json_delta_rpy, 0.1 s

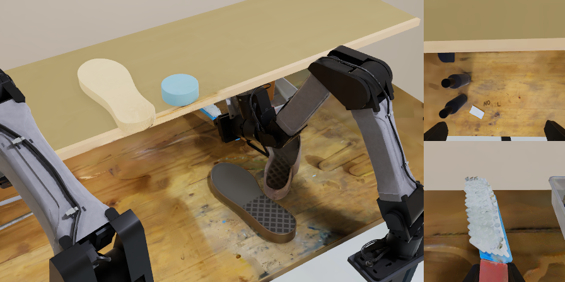R 520 -193 58, 91 4 -42, 4 -100 -3, 27. L 272 360 310, 44 1 -90, 1 -100 -1, 92. Camera -364 356 854, 66 -39 -64, -51 -86 0

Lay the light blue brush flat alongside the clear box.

{"right": {"position": {"x": 5.2, "y": -0.3, "z": -1.7}, "rotation": {"roll": -0.1, "pitch": 0.7, "yaw": -0.4}, "grip": 0.22}}
